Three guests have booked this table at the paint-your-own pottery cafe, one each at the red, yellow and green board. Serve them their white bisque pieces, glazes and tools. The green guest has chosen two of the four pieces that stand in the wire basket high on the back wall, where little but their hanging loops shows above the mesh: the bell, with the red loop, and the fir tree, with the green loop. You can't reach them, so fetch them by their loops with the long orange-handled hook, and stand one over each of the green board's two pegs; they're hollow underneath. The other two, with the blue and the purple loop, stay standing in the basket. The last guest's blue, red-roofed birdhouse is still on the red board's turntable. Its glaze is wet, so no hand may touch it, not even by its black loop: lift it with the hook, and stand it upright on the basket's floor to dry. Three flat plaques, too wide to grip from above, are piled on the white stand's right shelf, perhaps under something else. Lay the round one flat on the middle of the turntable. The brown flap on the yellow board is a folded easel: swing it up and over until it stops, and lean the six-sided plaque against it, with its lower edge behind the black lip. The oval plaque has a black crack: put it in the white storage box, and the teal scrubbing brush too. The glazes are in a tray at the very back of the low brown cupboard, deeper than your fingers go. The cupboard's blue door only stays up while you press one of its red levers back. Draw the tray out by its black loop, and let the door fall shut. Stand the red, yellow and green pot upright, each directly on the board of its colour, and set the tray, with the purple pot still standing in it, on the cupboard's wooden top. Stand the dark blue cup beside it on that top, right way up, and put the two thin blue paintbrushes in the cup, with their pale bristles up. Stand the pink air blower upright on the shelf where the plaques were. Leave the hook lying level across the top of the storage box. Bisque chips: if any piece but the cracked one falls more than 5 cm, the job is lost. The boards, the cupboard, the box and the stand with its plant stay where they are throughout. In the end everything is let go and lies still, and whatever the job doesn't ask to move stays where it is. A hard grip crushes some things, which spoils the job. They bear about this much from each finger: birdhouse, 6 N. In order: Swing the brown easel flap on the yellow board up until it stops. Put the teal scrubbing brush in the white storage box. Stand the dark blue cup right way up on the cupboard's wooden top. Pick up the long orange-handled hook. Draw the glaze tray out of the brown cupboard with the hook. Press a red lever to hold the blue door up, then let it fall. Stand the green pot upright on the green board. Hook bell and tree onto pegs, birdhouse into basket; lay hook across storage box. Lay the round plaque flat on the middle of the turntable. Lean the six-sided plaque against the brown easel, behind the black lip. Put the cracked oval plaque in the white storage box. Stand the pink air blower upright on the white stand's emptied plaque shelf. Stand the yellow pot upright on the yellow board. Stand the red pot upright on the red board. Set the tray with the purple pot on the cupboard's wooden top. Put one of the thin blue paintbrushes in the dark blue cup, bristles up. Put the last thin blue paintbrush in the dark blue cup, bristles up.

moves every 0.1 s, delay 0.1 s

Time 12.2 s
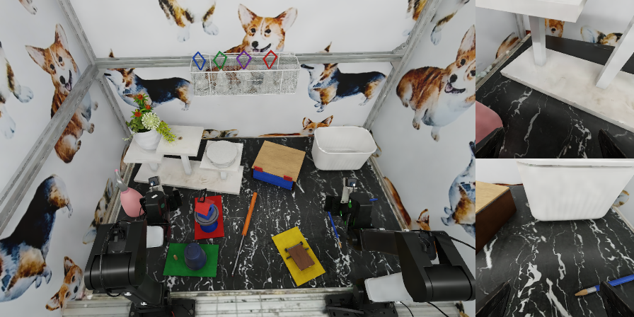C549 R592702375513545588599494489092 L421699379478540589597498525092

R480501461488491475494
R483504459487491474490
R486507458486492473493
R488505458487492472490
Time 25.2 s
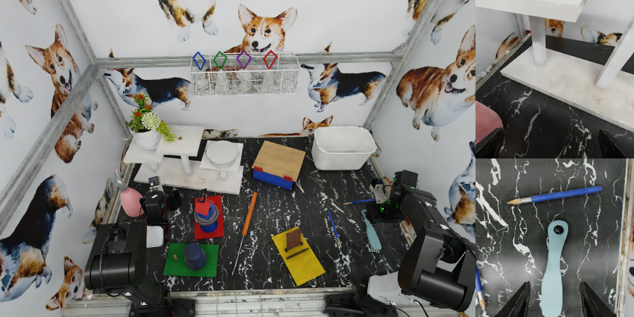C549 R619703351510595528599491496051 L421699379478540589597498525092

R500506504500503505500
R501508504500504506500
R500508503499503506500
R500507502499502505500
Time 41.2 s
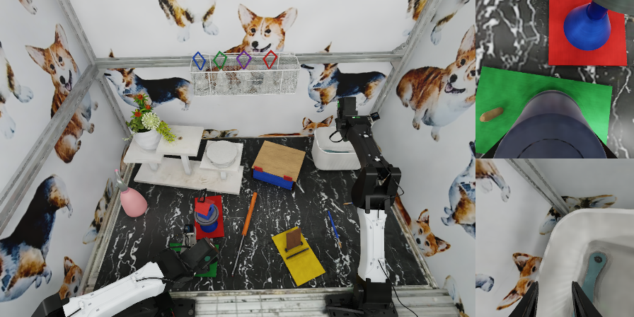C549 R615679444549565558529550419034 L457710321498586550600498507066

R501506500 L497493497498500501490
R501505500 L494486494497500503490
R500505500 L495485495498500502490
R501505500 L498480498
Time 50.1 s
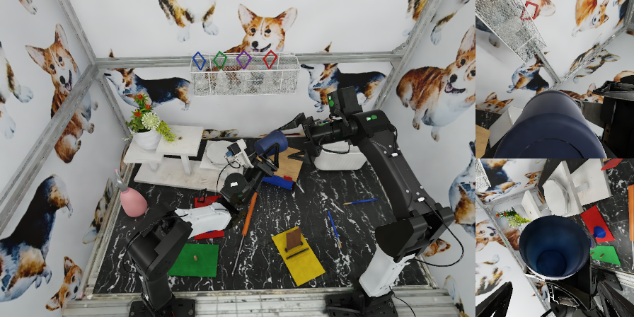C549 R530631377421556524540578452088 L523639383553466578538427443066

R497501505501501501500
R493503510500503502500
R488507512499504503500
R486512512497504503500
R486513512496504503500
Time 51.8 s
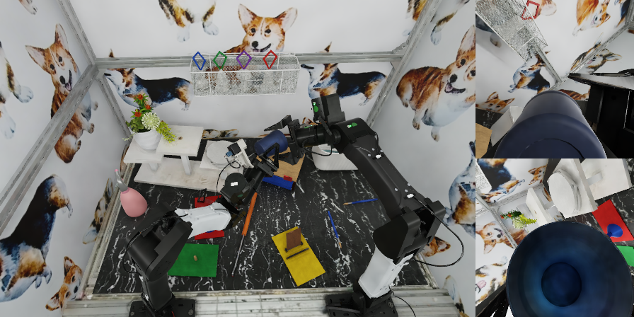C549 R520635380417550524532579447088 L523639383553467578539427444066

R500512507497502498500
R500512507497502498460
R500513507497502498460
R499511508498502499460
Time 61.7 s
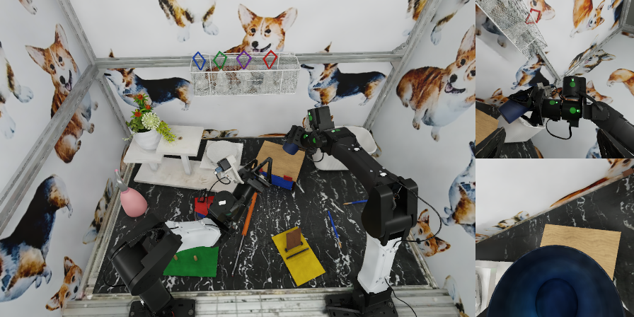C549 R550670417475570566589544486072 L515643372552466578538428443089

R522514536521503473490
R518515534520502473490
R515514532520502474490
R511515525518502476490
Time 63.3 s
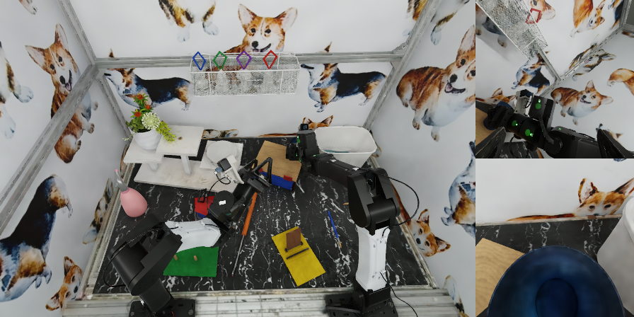C549 R560693430505556583600501493072 L515643372552466578539428443089

R497504501
R497504501
R497504501
R497504501
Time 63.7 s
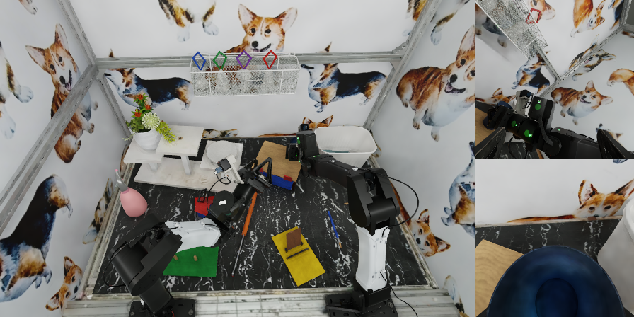C549 R560694430505554584600502493072 L515643372552466578539428443089

R497503501
R497502501
R497501501501501499518
R498501501500501500518
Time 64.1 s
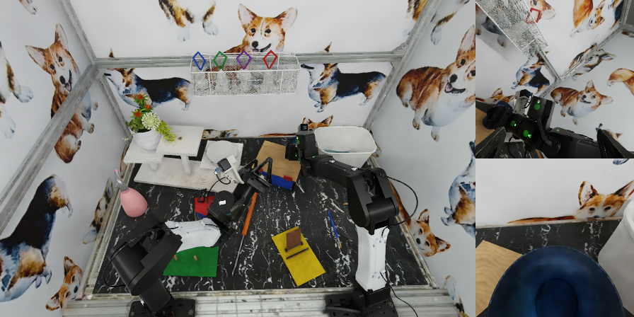C549 R560694430505554584600501493072 L515643372552466578539428443089

R498501501500500500517
hold
R499497501
R498497501
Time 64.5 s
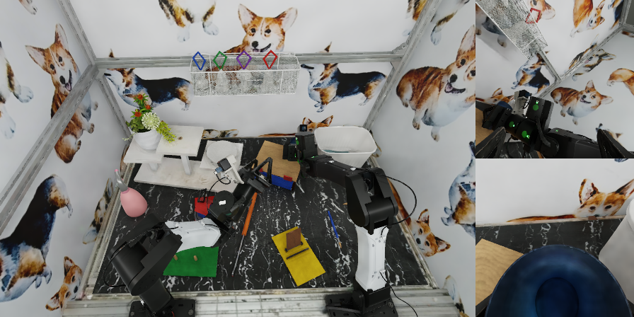C549 R559695430505554584600501493089 L515643372552466578539428443089

R498497501
R499497501
R499497501
R500497501
R500497501
R500497501
R500497501
R500497501
R500497501
R500498501
hold
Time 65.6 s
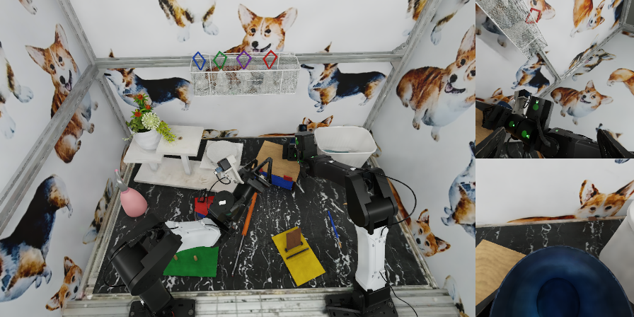C549 R559694430505554584600501493089 L515643372552466578539428443089

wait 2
R501496492499501500500 L502506503495504502500
R501492483 L504512505490507504500
R500485471 L504511505485512504500
R500476461 L502508505481515504500
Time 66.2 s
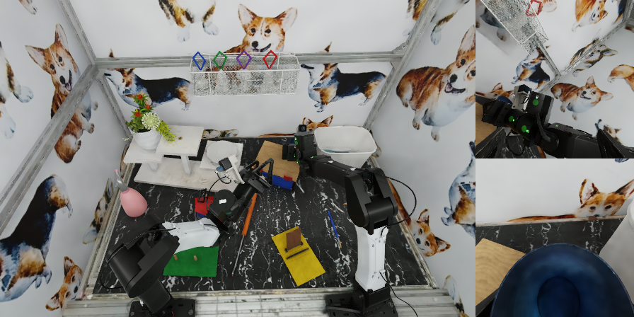C549 R559695429506555583600500493089 L516644371556471577538426444089

R500470468 L500504505479516503500
R501470478503501502500 L501499503478518502500
R503483487 L502498501477518502500
R505497489 L501501500476519503500
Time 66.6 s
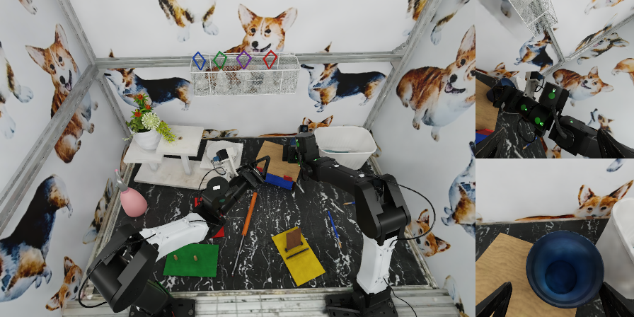C549 R557686422505553585600501493089 L514644372569488571532417455089

R504501490 L501501498476519503500
R504499491 L499501497476519503500
R504498492 L499502496475519503500
R504498492 L498502496475518503500
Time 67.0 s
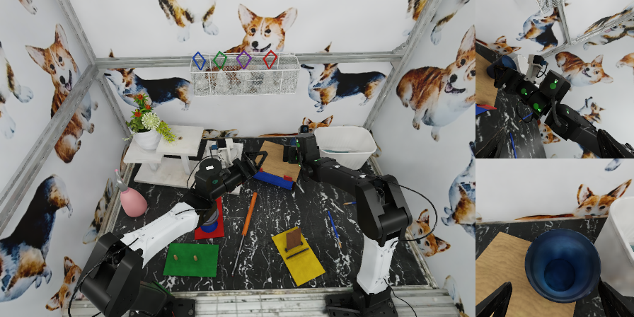C549 R558687421506554584600501493089 L513643373579502561528410467089

R503496494 L497500494475518502500
R502494497 L497500493475518502500
R500498489498503500500 L496502494475518502500
R499505480495505500500 L496506495474518502500
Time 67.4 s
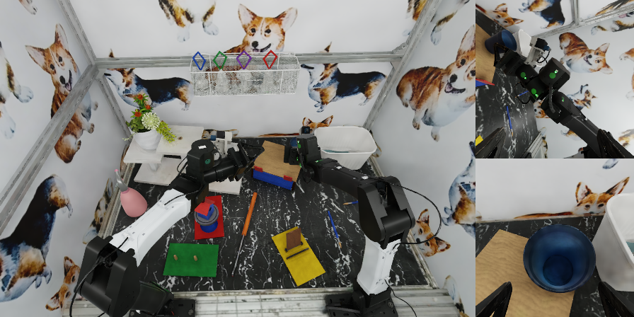C549 R558687419506554584600501492089 L511639371588514545525405481089

R492507468492506500500 L496508496476516502500
R485506462491505501500 L496506496479513502500
R483504459491505501500 L496504497482512501500
R483504458491506501485 L497501500486509501500
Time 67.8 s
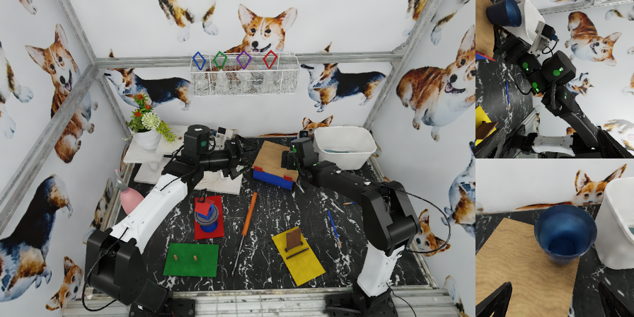C549 R554686410508559580599501489089 L509639370593523529525403497089

R484506458491506500485 L497501502490507500500
R484508458491506500492 L498501504492506500500
R491510468492505500500 L498502504494504500500
R491511469492506500489 L499500506497503500500
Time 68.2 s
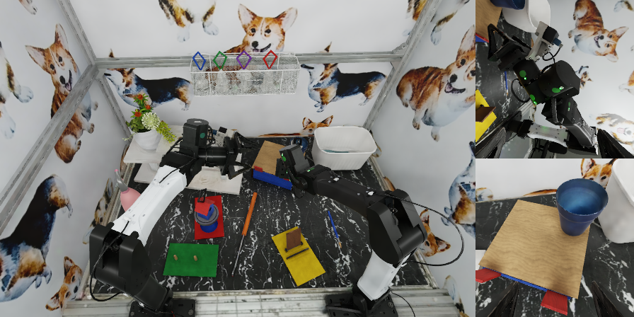C549 R545685396509565576599503486075 L508638369595526519525403506089

R489512468492506500489 L499500506
R483512462492505500494 L499498508
R486508470494504500500 L499498509
R488510471494505500489 L499499509
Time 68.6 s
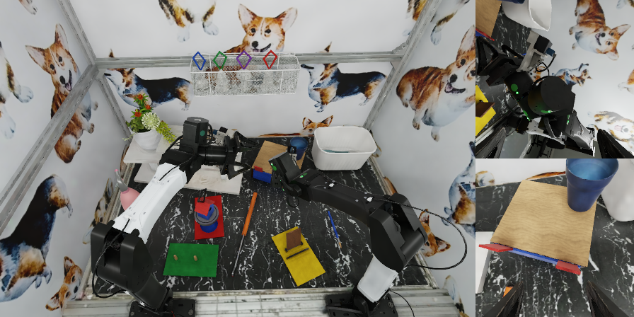C549 R538687386509570571599504484064 L508637369595526517525403507089

R488513471493506500489 L499500509
R482515466492506500494 L499500509
R485512473494504499500 L499500509
R485512475494505499491 L499501508
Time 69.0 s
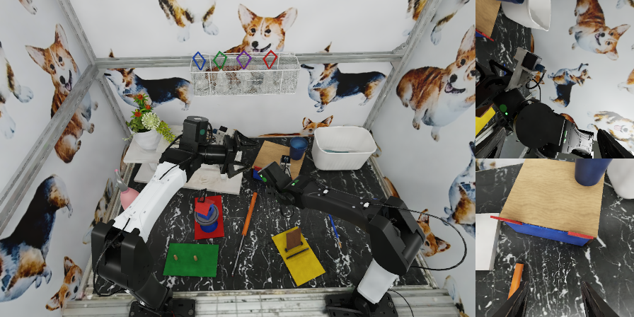C549 R533690377509574567598504482054 L508637369595526517525403507089

R484514476494506499491 L500501504
R478516472493506498495
R482518477493505497500
R484521476492505497500
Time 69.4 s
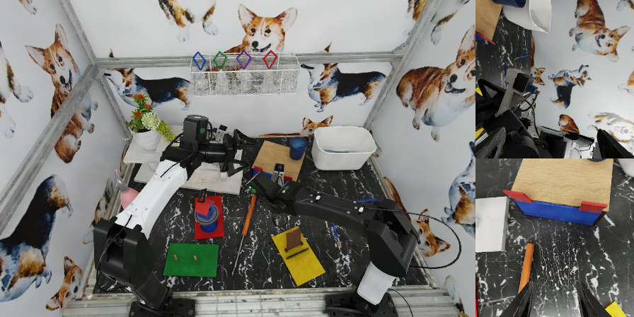C549 R524692367509577563598506479045 L508638371595526517525403507089

R485522475491506497500
R478523471490505497500
R481522475491504497500
R481523474491504497500
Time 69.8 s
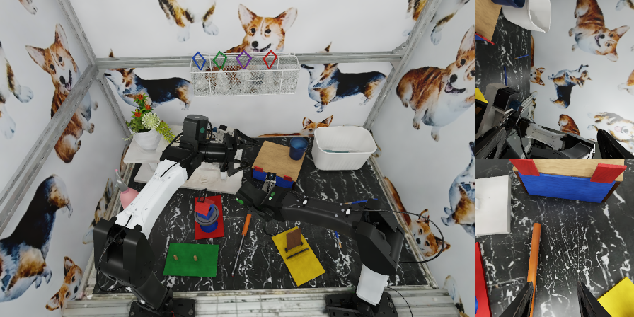C549 R518694360510580559597506476045 L508637371595526517525403507089

R481524472491504496500
R475524469490504496500
R475525469490503496500
R481524472491503496500
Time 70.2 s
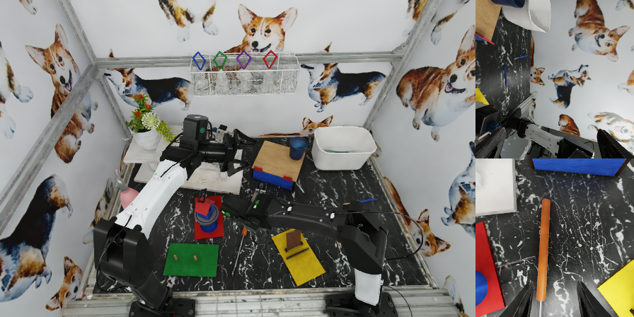C549 R509698352510584554596505474045 L508637371595526517525403507089

R489521478492503495500
R492519481493503495500
R493518484494503495500
R494518486494502494500
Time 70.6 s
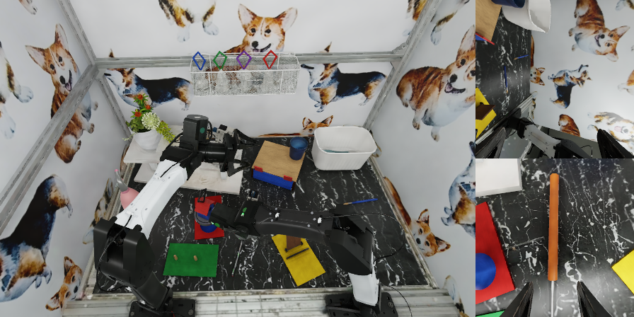C549 R503701345510586550596505472045 L508637371595526517525403507089

R497517489495501494500
R499516490495501494500
R500515491496501494500
R498515491496501494500
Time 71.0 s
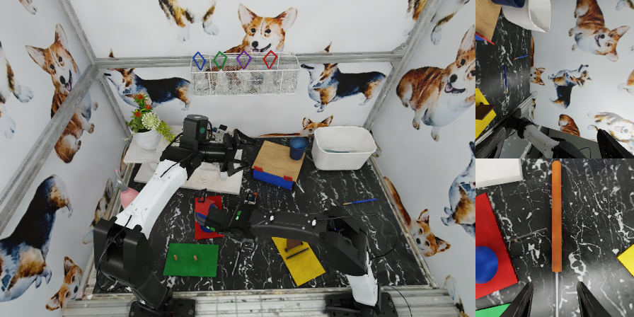C549 R501702343510587548595505470045 L508637371595526517525403507089

R498516492496500494500
R499515492496500494500
R499514493497500494500
R500513494497499494500
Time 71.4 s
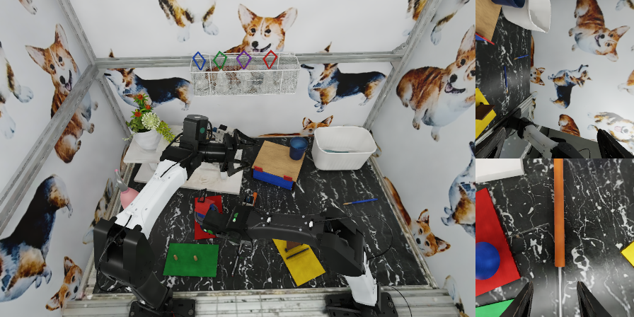C549 R499703341510588547595505469045 L508637371595526517525403507089

R502514495497499494500
R504514496497499493500
R504514497497500493500
R504514497497500493500
R504514497497500493500
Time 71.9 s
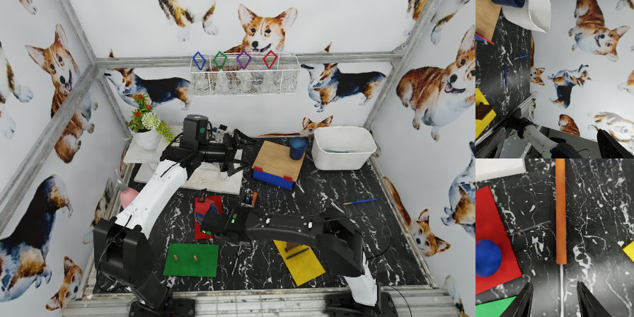C549 R498703341510588547595505470045 L508637371595526517525403507089

R504512497497499494500
R503506497498499496500
hold
hold
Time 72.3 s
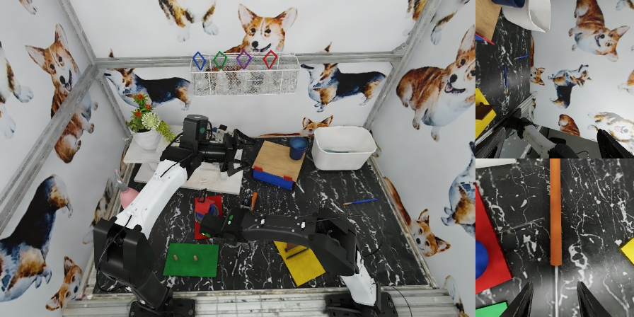C549 R499706340515588545595499470045 L508637371595526517525403507089

hold
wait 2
R499507507501500501500
R499514513501500503500
R501521517
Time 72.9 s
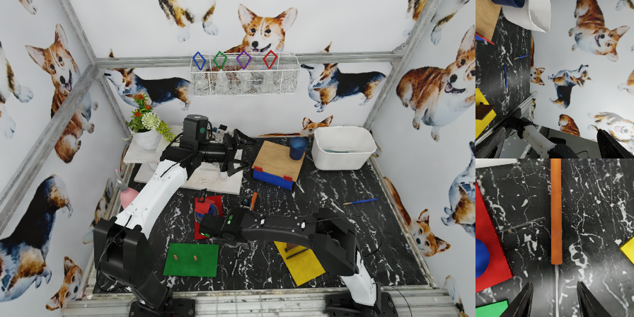C549 R499706340514588545595500470045 L508637371595526517525403507089

R505525516501500501500
R506523515
R505520512500500500500
R504516510
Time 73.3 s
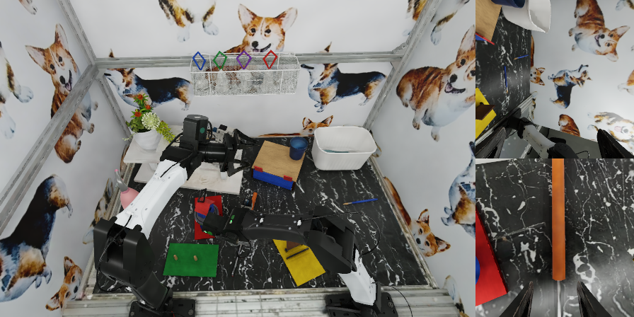C549 R500712343514588545595501470045 L508637371595526517525403507089

R505514509
R506513508
R505513507500501499500
R505514506
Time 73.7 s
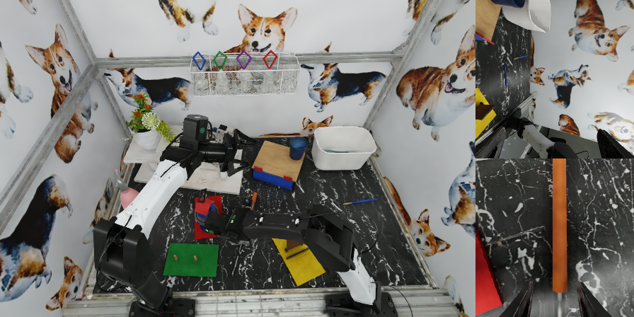C549 R500715345513588545596501470045 L508637371595526517525403507089

R505513506
R505510505
R506509505
R506508504
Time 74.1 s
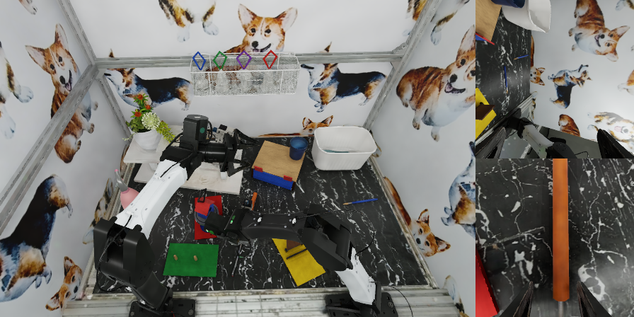C549 R500717346514588545595501470045 L508637371595526517525403507089

R506507504
R506506504
R506506504
R507506503
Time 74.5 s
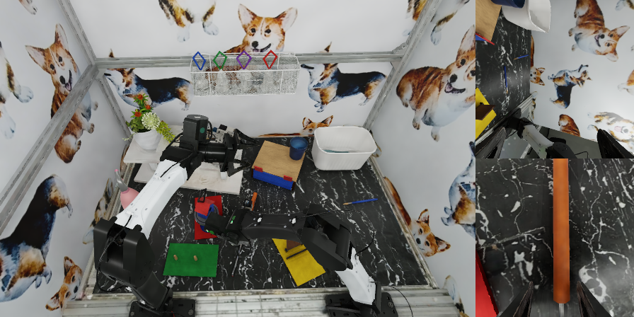C549 R500718346513588545595501470045 L508637371595526517525403507089

R506505503
R503502502500500499460
R500500501500500500460
R499499501500500500477
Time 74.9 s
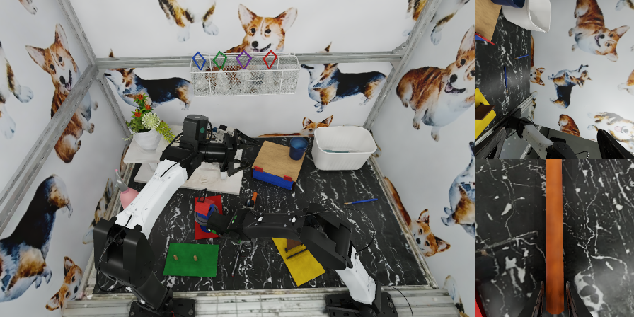C549 R502719346515588545595500470020 L508637371595526517525403507089

R499500500500500500485
R499499500500500500485
R499500500500500500485
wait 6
R500489500500499499490 L500502492495502500500
R501479500500497498490 L500503483489504500500
R495471503502490500490 L502502471482507501464
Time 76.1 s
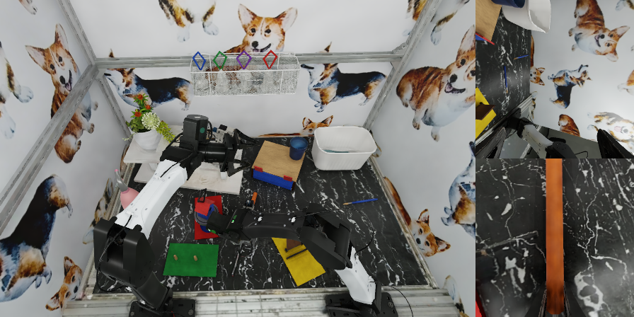C549 R502719347515588545595499470016 L508638371595526517525404508089

R490467506504482503490 L503500461477510501464
R489466507505477504490 L503495460478510500470
R488463507507474506490 L503494461479510499488
R488465508507473506490 L501497467481508500494
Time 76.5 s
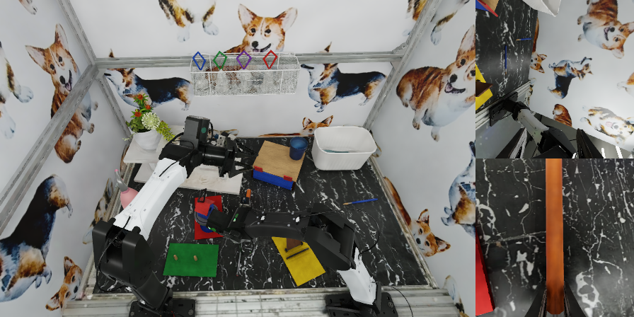C549 R501714347508588547599497489016 L509638362596529504527407524043

R488469509508472505490 L500495472484507500500
R487471511508471505490 L500494478488506499500
R486471511508471505490 L501495483491504499500
R485470512509471506490 L501498488494503499500
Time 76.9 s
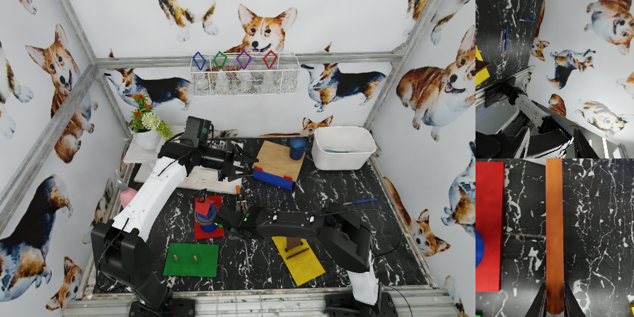C549 R500711349497586550599496512016 L508637358596529498528410532043

R484469512510471507490 L501498490495503500500
R484470511510470507490 L501498491496503500500
R483469512510470508490 L501498491497503500500
R483468512511470508490 L501498493
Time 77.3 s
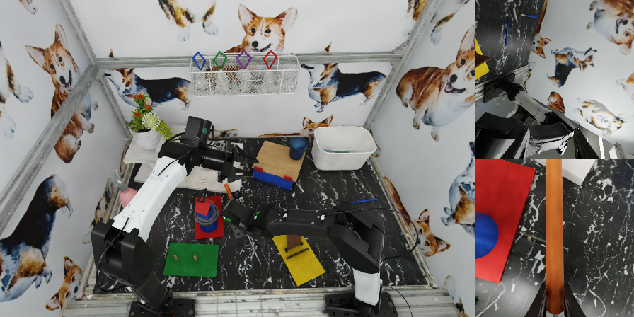C549 R499709352482584550591495541016 L509636356596529495529411536043

R484467511512470509490 L500499496
R485466510513470509490 L500499498
R485465510514470510490
R486462512515470511490
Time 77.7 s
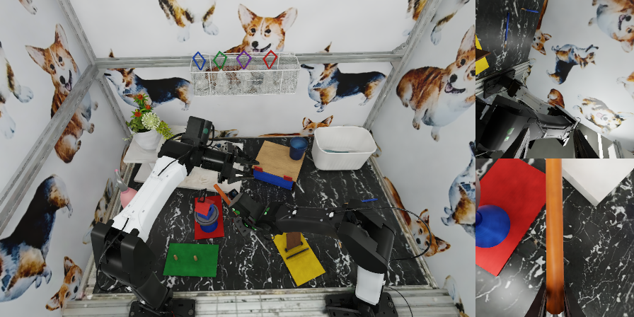C549 R499708355470582549579493561016 L509636355596529494529411536043

R486461512516470511490
R490457513517470512490
R494454513519469512490
R503449515521471514490
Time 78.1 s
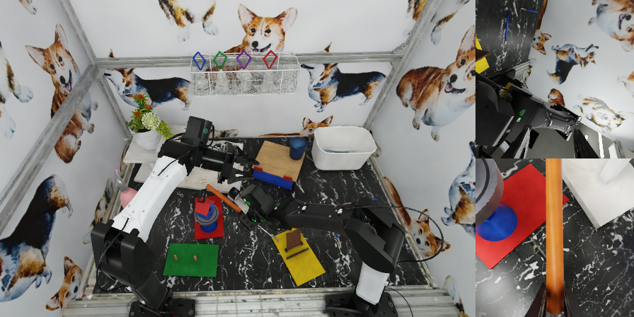C549 R500705359456577546562489578016 L509636355596529494529411536043

R509444516522473515490
R506447512520478515490
R507447513520482515490
R511449513519485515490
